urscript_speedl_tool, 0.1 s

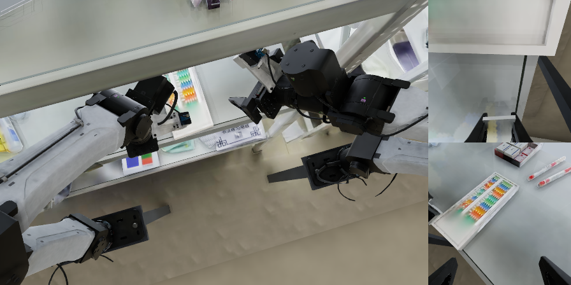R 67 557 227, -65 64 40, 53 1 85, 94. L -177 658 133, -18 98 9, 28 14 -95, 27. Camera 685, 0 98 17, 100 0 0

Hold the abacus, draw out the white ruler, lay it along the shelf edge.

speedl(in_tool([0.000, 0.000, 0.000, 0.00, 0.00, 0.00]), a=5) # right
rq_move(0) # right
speedl(in_tool([-0.008, 0.006, 0.003, 0.00, 0.00, 0.00]), a=5) # left
rq_move(255) # left
